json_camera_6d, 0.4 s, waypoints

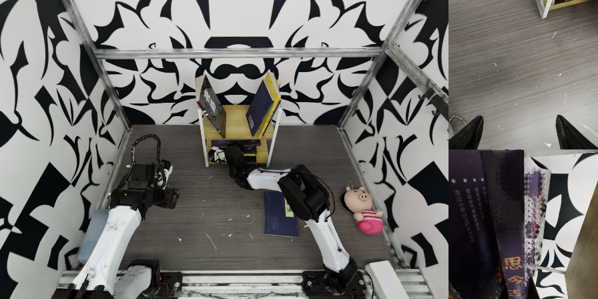R 51 -25 1018, 3 -60 80, -3 -80 -60, 9. L -207 156 820, 16 10 98, 96 22 -18, 77. Camera 891, 0 -62 -78
{"right": {"position": [0.051, -0.025, 1.018], "rotation": [-0.999, 0.008, 0.041, -0.031, -0.797, -0.603], "gripper": 0.009}, "left": {"position": [-0.207, 0.156, 0.820], "rotation": [0.230, -0.971, 0.061, 0.960, 0.216, -0.179], "gripper": 0.077}}

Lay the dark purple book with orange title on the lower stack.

{"right": {"position": [0.050, -0.020, 1.023], "rotation": [-0.999, 0.012, 0.034, -0.030, -0.806, -0.591], "gripper": 0.000}, "left": {"position": [-0.208, 0.156, 0.820], "rotation": [0.228, -0.972, 0.062, 0.960, 0.214, -0.179], "gripper": 0.075}}
